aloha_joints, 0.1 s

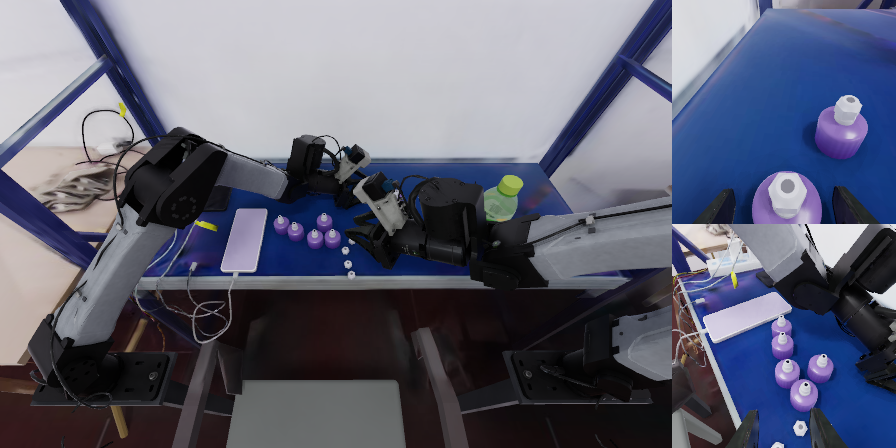R joints 59 88 36 27 1 1, 222 -30 136, 48 78 -40, 85 -53 0, 32. L joints -38 150 100 24 41 18, 432 -77 22, 14 -93 -33, -99 -15 -1, 59. Camera -83 4 550, 60 0 -80, 0 -100 -1
[-0.663, 2.613, 1.742, 0.421, 0.707, 0.308, 0.64, 1.037, 1.528, 0.636, 0.477, 0.021, 0.014, 0.35]

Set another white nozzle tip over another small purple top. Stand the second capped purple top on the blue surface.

[-0.636, 2.492, 1.637, 0.391, 0.734, 0.325, 0.65, 1.037, 1.528, 0.636, 0.477, 0.021, 0.014, 0.35]
